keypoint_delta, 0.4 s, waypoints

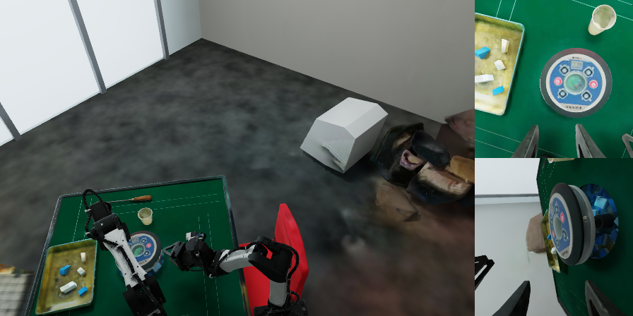R -271 1181 642, -87 36 33, 34 93 -13, 55. L -448 1072 642, -20 91 36, 88 1 47, 37. Camera 1328, 0 71 71, 100 0 0

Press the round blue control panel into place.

R559479489500508499509514495 L550531548492514461509507473
